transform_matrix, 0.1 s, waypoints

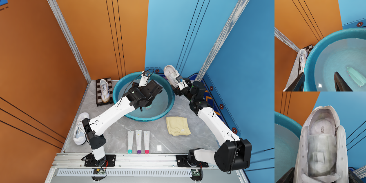R 431 -219 313, 94 29 -20, 35 -81 47, 81. L 348 59 378, 90 23 -36, 7 -92 -39, 50. Camera -124 57 882, 64 1 -77, 1 -100 0
right matrix: 0.020 0.351 0.936 0.431 0.509 -0.809 0.292 -0.219 0.860 0.471 -0.195 0.313; gripper: 0.081
left matrix: 0.422 0.072 0.904 0.348 -0.328 -0.917 0.226 0.059 0.845 -0.392 -0.364 0.378; gripper: 0.050

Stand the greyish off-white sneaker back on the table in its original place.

right matrix: 0.154 0.230 0.961 0.452 0.396 -0.905 0.154 -0.260 0.905 0.357 -0.231 0.304; gripper: 0.042
left matrix: 0.436 0.077 0.897 0.348 -0.370 -0.893 0.256 0.065 0.820 -0.444 -0.361 0.373
